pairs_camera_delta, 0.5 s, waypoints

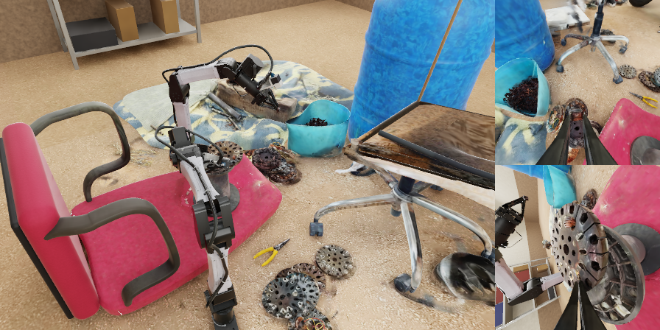R -136 -25 1278, 37 -5 93, -13 99 10, 0. L 113 -240 1465, 77 61 19, -32 62 -71, 15. Camera 1112, 0 -78 -63

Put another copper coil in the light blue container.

R: position x=+3 y=+15 z=+11 rotation rx=-3.1 ry=+0.7 rz=-0.8 | L: position x=+140 y=-41 z=+165 rotation rx=-0.6 ry=-22.1 rz=-21.8 grip=-5
